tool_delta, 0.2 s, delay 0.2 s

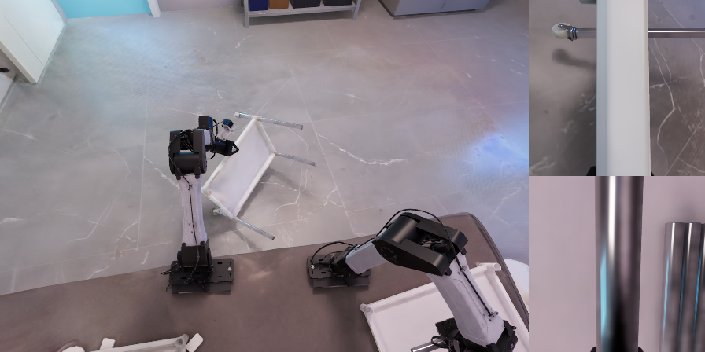R 508 820 9, 37 92 12, 28 1 -96, 19. L -129 924 730, 57 73 37, 78 -33 -53, 24. Camera 1266, 0 84 54, 100 0 0

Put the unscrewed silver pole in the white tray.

R483513535500501501487 L489493514500500500476
